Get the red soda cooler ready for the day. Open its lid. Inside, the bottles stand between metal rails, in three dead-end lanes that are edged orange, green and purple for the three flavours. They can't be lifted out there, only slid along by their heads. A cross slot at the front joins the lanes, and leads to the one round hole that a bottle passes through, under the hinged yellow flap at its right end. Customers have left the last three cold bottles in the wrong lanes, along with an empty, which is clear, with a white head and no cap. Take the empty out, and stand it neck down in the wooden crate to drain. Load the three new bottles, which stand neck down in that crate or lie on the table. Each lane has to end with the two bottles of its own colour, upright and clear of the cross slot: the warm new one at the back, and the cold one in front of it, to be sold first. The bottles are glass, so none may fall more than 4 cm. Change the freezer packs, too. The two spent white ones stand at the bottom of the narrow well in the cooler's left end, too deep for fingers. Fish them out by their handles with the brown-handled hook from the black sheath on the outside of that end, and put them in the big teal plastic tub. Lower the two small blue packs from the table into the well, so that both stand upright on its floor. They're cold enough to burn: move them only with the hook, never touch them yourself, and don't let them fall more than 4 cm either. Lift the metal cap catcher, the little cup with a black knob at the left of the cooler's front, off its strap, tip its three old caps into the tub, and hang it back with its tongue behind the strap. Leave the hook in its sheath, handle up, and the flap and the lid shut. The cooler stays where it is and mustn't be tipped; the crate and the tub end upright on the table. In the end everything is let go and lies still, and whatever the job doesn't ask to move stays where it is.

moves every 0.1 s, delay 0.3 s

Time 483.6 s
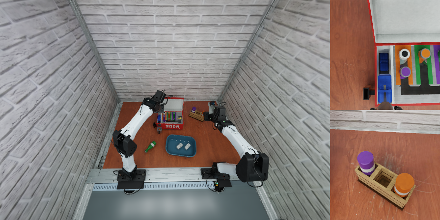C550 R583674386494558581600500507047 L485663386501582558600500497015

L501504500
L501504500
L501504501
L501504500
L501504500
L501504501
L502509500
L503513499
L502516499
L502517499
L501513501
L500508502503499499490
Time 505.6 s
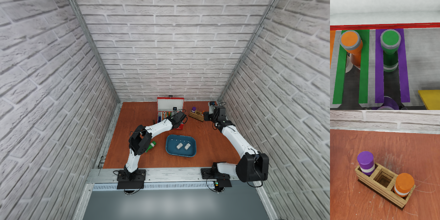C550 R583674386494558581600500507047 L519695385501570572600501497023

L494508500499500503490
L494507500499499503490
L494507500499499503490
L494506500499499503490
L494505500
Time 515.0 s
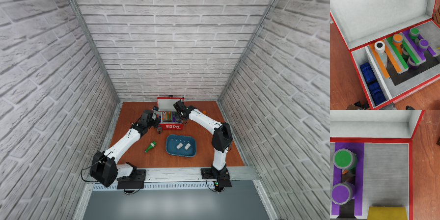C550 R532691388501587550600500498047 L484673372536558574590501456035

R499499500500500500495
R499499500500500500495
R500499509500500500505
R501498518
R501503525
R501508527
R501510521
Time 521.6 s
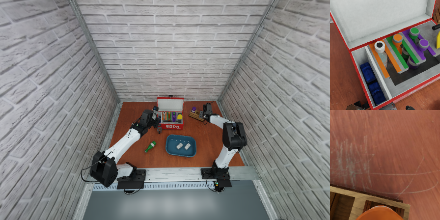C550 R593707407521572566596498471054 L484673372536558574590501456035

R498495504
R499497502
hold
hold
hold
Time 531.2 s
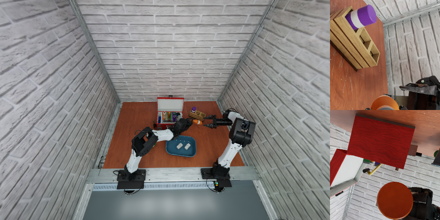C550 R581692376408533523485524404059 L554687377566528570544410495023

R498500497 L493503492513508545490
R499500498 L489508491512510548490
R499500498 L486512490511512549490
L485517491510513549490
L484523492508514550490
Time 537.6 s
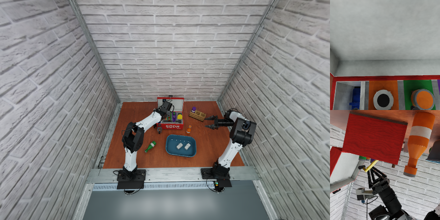C550 R582691373408532520487522403059 L497690402501571571600500498043

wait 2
L500507503
L500513507
L500519509
L501522510
L501519508
L501517506
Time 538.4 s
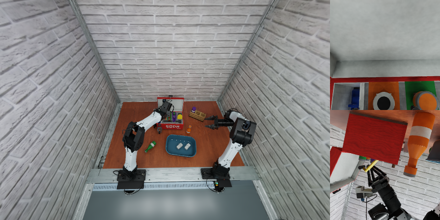C550 R582691373408532520487522403059 L497693403501571570600500498043

L500513502
L499510499
L499509497
L498509496
L498510496
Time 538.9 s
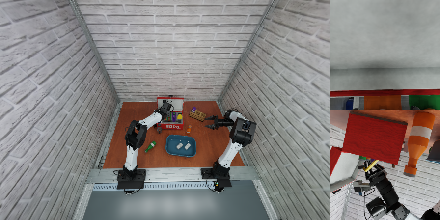C550 R582691373408532520487522403059 L498697406502570571600499498043

L498510496
L498508496
L499505498
L500502499
hold
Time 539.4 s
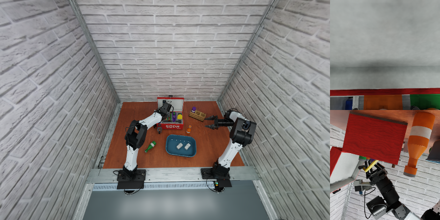C550 R582691373408532520487522403059 L497699406502571571600500498043

hold
hold
L500500500500500500460
L500500500500500500460
L500500500500500500479
L500500500500500500479
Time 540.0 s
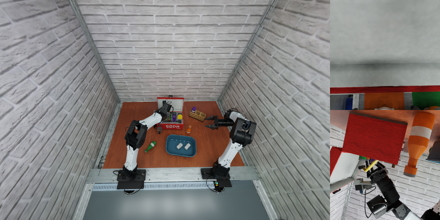C550 R582691373408532520487522403059 L497699406501571570600500498033

L500500500500500500479
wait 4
L501497496
L502493492
L501493478
L498494465
L497494451
L498495445
L498495454
L497494463
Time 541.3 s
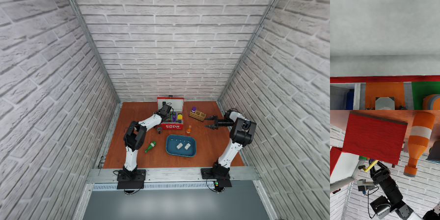C550 R582691373408532520487522403059 L497699399502570571600500498023

L498494476
L498494485
L498494490
L498494491
L498494491
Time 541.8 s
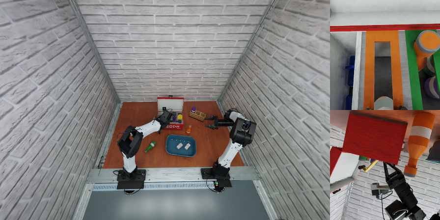C550 R582691373408532520487522403059 L497699388501570571600501497023

L498494491
L498494492
L498494496
L499494499
L500494502
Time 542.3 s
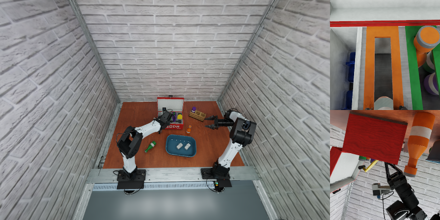C550 R582691373408532520487522403059 L497699386501571570600501498023

L500494502
L500494502
L500494502
L500494502
L500495502
L501496502
L501498502
L501499502
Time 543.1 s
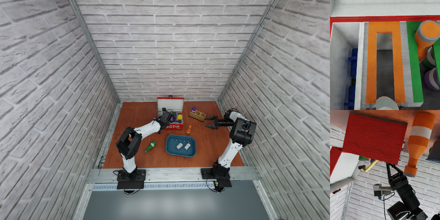C550 R582691373408532520487522403059 L497699385501572570600501498023

L501499502
L501499502
L501499502
L501499502
L501499502
L501499502
L501499502
L501499502
L506496503
L512494503
L521494503
L529498501
L533506500
L541504501
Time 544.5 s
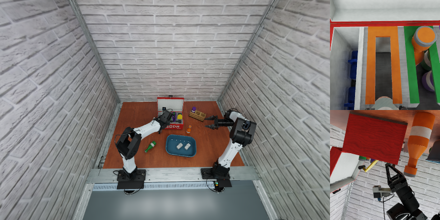C550 R582691373408532520487522403059 L498696385501571571600500498023

L540503501
L536503501
L530507500
L536506500
L540503501
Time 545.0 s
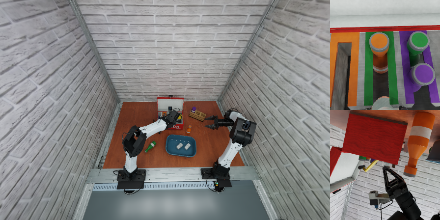C550 R582691373408532520487522403059 L510695385502571571600500497023

L537503501
L533504501
L532508499
L535506499
L532504499
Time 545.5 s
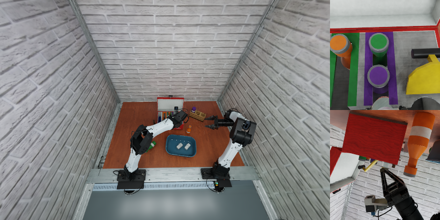C550 R582691373408532520487522403059 L521695385501571570600501497023

L519504499
L508507500
L499513501499498503490
L496516502498498504490
L497516502498498504490
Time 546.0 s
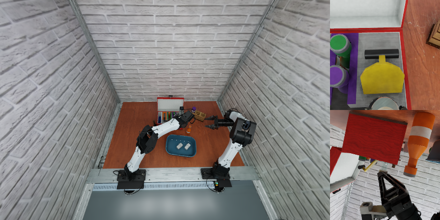C550 R582691373408532520487522403059 L533693385505570571600497496023

L497516501498498504490
L498514501499498504490
L497509501499499503490
L498502501
L499497501
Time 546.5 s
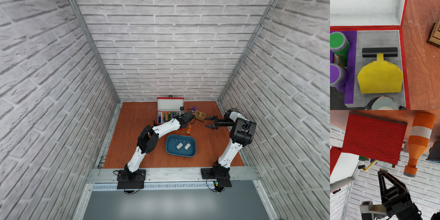C550 R582691373408532520487522403059 L533695385503571570600498497023

L501496501
L500498501
hold
hold
hold
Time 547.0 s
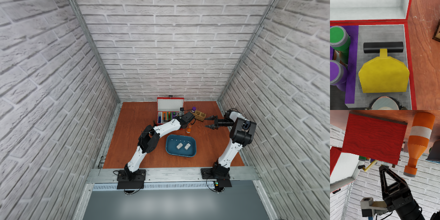C550 R582691373408532520487522403059 L533697385501572570600501498023

L500494501
L499488503
L500481503
L500478502
L498474501
L498471500
L499461501
L500458501
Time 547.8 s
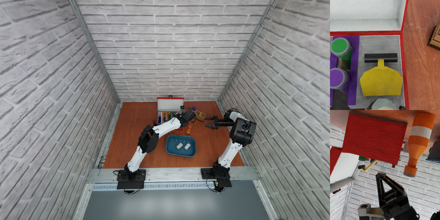C550 R582691373408532520487522403059 L533691385502571570600500498023

L499460500500499499490
L499463499499498498490
L501473499497495490490
L500487498494492484490
L502502496489488475490
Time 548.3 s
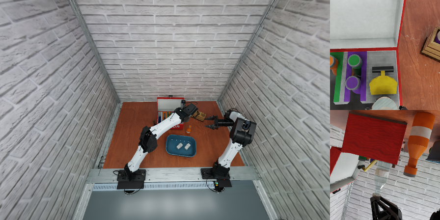C550 R582691373408532520487522403059 L533674386503570571600499498023

L507504496487486466490
L513498495486485459490
L518486494487484453490
L524478494489486450490
L527477493490487450490
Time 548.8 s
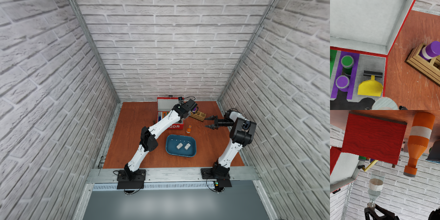C550 R582691373408532520487522403059 L534672387510574567595473515023

L535492491491493453490
L543506490491497455490
R503497503495501500500 L547518490493502459490
R506494506490502500500 L549521490496505462490
R505493508487502500500 L543507493500506467490
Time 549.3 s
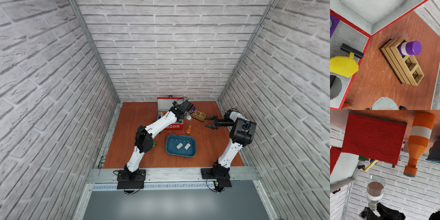C550 R582691373408532520487522403059 L539675385530572562572440535023

R502494506485502501500 L539492494502507470490
R494499502487502501500 L532477496504506476490
R487504500490501501500 L525475496504506482490
R489504499494500500500 L517480495503505487490
R494502499 L513485494502505491490
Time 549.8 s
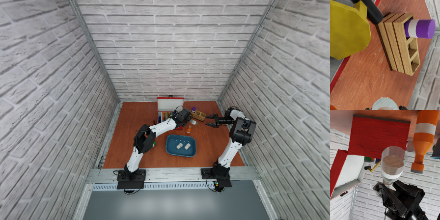C550 R584689377408534520484514402059 L549691383550565557552425541023

L510488492501505493490
R501498499 L509489492500504493490
R501498499 L508489493500504494490
R501498499 L506488494501503495490
R501498498 L503487497501502497490
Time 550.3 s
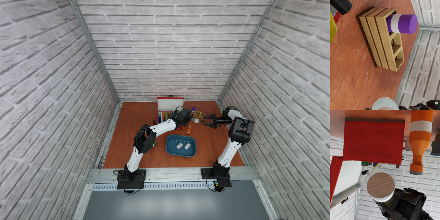C550 R581690377408535517484506401059 L552688384556559559545419538023

R501498498 L501489499
R500497498 L499491501
R500496499 L499495502
R500497500 L499498502
L499499502
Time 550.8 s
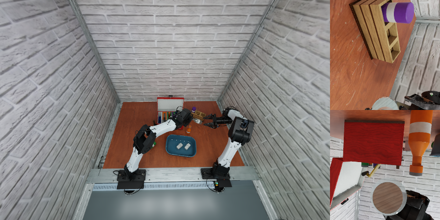C550 R581691377408535517484506401059 L554686382560557556543418537023

L499499502
L499499502
L499499502
L499499501
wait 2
R493503503499501500500
R485505505499502500500
R477507507
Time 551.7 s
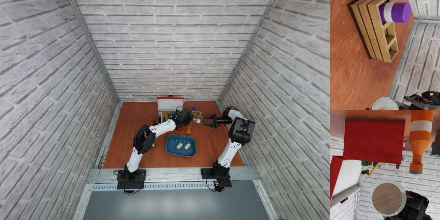C550 R581690376408535517484507402059 L554685382560556556543417537023

R472505510
R475504511503502501500
R479504510503502501500
R487500508503502502500
R494496509503502502500
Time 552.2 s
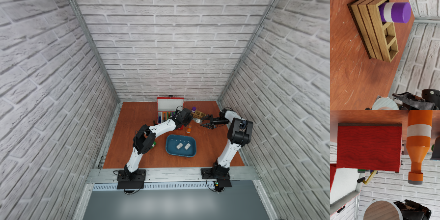C550 R574694376409538516484504401059 L554685382560557556543418537023

R497494507504501502500
R497494505503501502500
R497494503503500502500
R497494502503500503500
R497494501502500502500
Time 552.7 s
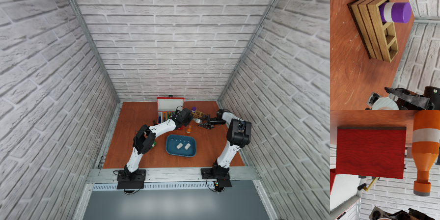C550 R570696378409538518482505402059 L554685382560557556543418537023

R497496501
R498497500
hold
hold
R500501500500500500460
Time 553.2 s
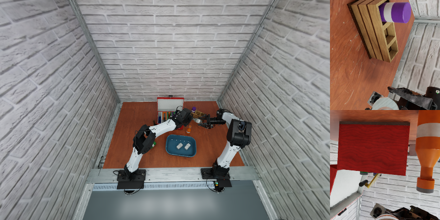C550 R570694378409536519482506402059 L554685382560557556543418537023

R500501500500500500460
R501501500500500500460
R501501500500500500465
R500501500500500500465
R500501500500500500465
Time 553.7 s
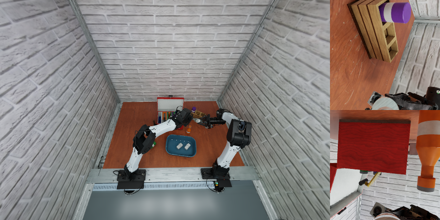C550 R569694378409536520482507402036 L554685382560557556543418537023

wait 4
L501500500501500500523
L500500501501500500523
L500500501500500500520
L499504500
L499509498
L499508499
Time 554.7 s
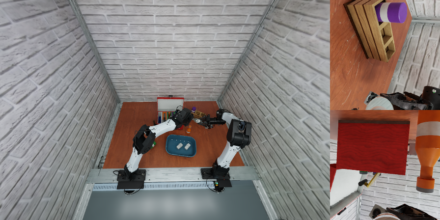C550 R569694378409536519482506402036 L555684382561555557542416536044

L499508499
L491501492
L484495485
R502499502505498495490 L471488477500501504500
R504498504510496491490 L461484472500503505500
R507495507520493482490 L449493469503512514500
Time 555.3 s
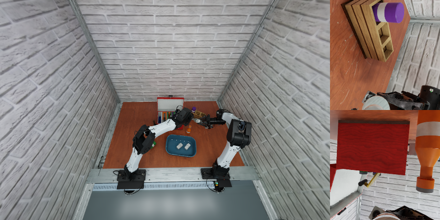C550 R569694378409536519482506402036 L554683382561555557542416536044

R509491510529491475490 L440506466505520523500
R511488512534489469490 L427528465504526532500
R512485514538487466490 L419543463503530537500
R514487516538486464490 L416553460501532538509
R516489518537486463490 L416557457499533536509
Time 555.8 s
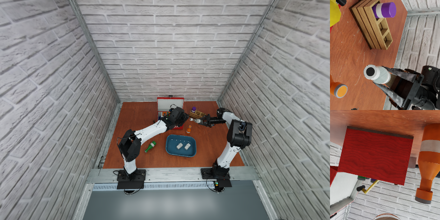C550 R571695379414546521490523403036 L538672372562557554552418526044

R518489520536485462490 L417558455497533534510
R519487521537485460490 L417557454495533531506
R520486523536485459490 L417555454493531528507
R521484524536484458490 L417554453491530526500
R523485523533484456490 L418553451489528524500
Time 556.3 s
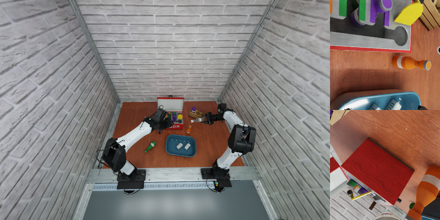C550 R575692382434569531526559424036 L503684360549579537585448499058

R524487523531485455490 L420551450487526522500
R525486523529485454490 L430546452486523518500
R526484524528486453490 L440540455486520515500
R528481526527486451490 L458531462488517510500
R530479527526487450490 L470525467489514508500
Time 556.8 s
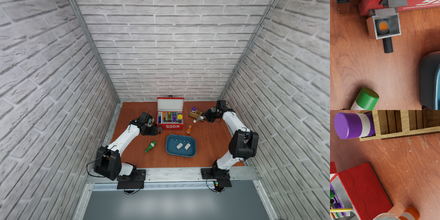C550 R579689387458579545564561453036 L473697349534591522594470482062

R529477527524489452490 L483518473491510505500
R529475526522491455490 L490515478492507504500
R525475523518494463490 L494513480492504503500
R522475521516497471490 L495513481492502502500
R517476517514499480490 L496513482492501502500
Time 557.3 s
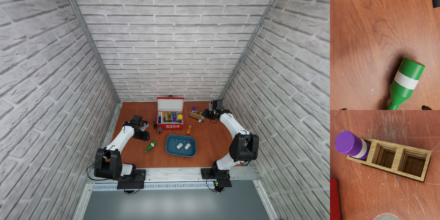C550 R585688392488581558595527482036 L460704342527596512593478470062

R513479514512501487490 L496513482492501502500
R510480512511502492490 L497510485493501501500
R508480511510502494490 L498506490495500501500
R507480511510502495490 L499503495
R506480510510502496490 L499503498
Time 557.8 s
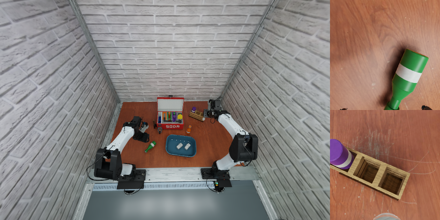C550 R589686395503577563600504491036 L459706339526596508592478468062

R505482510509502497490 L500502499
R503486508507502498490
R502492506504501499490
R501497503
hold
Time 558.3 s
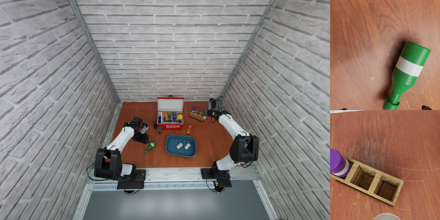C550 R590683397506573568600501490036 L458706337525597505592477468062

hold
hold
hold
R502503508
R504506516
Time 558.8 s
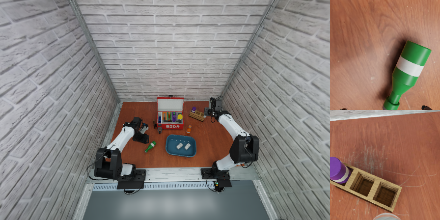C550 R590681398507571570599500490036 L458707337525597505592477469062

R505509526
R505511534
R505511532
R504508527
R502504518
R501501512
R500511508
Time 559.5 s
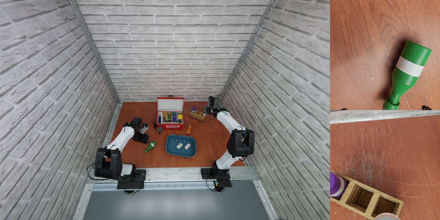C550 R591685405508572569599499490036 L458707337525597505592477469062

R500521507
R501534507
R501548504
R501549503497500501490
R500541503
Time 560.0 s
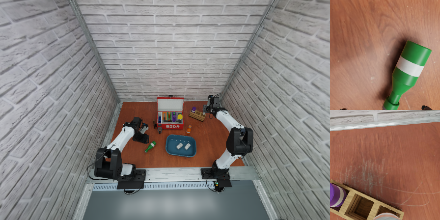C550 R591685409508569572599500490036 L458707337525597505592477469062

R500529505
R501524506
R501524505
R501528502
R501525501
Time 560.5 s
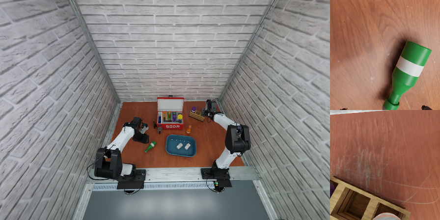C550 R591697408508570571599500490036 L458707337525597505592477469062

R501520500
R501515501
R501514500
R501515499497500501490
R501515499497500501490
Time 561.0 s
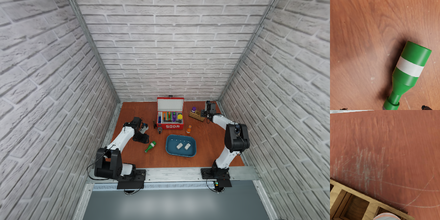C550 R591701409508569572599500490036 L458707337525597505592477469062

R500515498496500501490
R500511498497500501490
R500506499
R500503499
hold
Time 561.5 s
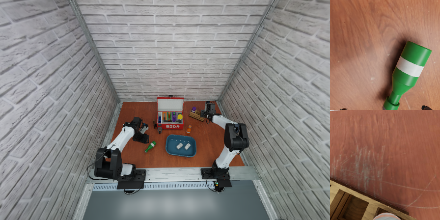C550 R591703409507570571599500490036 L458707337525597505592477469062

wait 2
R500500499500500500527
R500500499500500500527
R500500499500500500524
R500501498
R500501498
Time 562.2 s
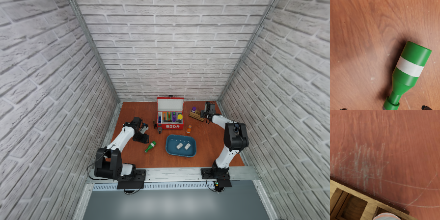C550 R592704409507571571599500490049 L458707337525597505592477469062

R500501498
R498491491
R496481483
R492469473
R491458467
R478460456501503501500
R466470446500504502500
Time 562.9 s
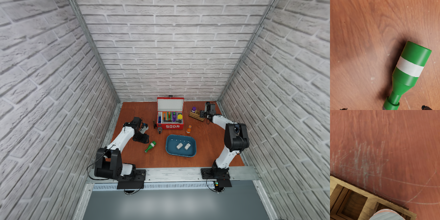C550 R592703407507571570599500490061 L458707337525597505592477469062

R454483433498503504493
R450488429498502505493
R450491427498500505489
R450493429498497504493
R456501437497495501500
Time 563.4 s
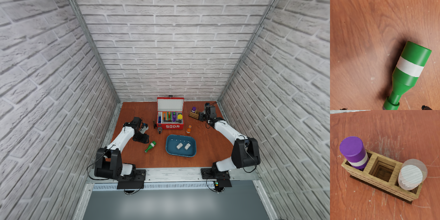C550 R578688389503568573600504492057 L458707337525597505592477469062

R462508445496494497500
R475515461495496493500
R483517473496498490500
R496517491497501491500
R503518502498503493500
